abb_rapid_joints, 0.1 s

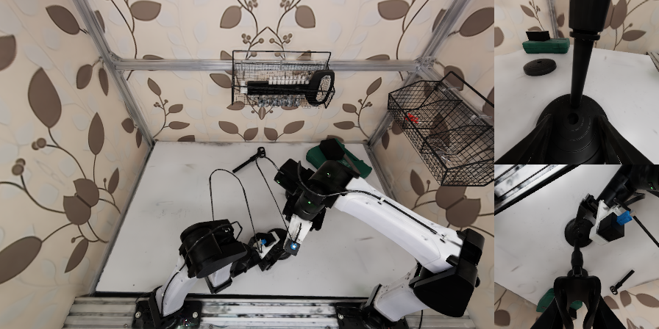R joints 47 95 94 -84 2 -108, 214 -79 206, 10 6 -99, 42 90 9, 29. L joints -59 124 20 89 0 2, 208 -39 32, 49 -83 -25, -87 -50 -2, 64. Camera -55 62 802, 63 1 -77, 1 -100 0
T_ROB_R: MoveAbsJ [47.3,94.6,94.0,-83.6,2.0,-107.6], vmax, fine, tool0;
T_ROB_R: g_MoveTo 29.3;
T_ROB_L: MoveAbsJ [-58.8,124.3,20.4,88.9,0.3,2.3], vmax, fine, tool0;
T_ROB_L: g_MoveTo 64.2;

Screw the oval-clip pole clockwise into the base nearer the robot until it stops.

T_ROB_R: MoveAbsJ [49.9,93.6,93.6,-81.6,2.7,-109.1], vmax, fine, tool0;
T_ROB_R: g_MoveTo 0.0;
T_ROB_L: MoveAbsJ [-58.6,125.4,19.4,86.7,-0.2,0.9], vmax, fine, tool0;
T_ROB_L: g_MoveTo 65.6;
